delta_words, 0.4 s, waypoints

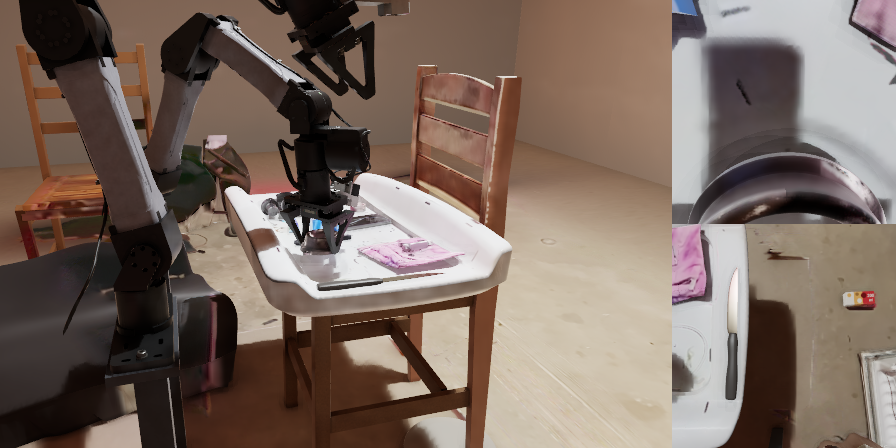R 20 21 681, 46 88 14, 29 0 -96, 92. L -34 309 945, 6 99 9, 78 1 -63, 73. Camera 345, 0 28 96, 100 1 0

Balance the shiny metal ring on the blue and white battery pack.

R right 0 L left 7 up 85 away 35 ccw 6 tipright 1 close 5
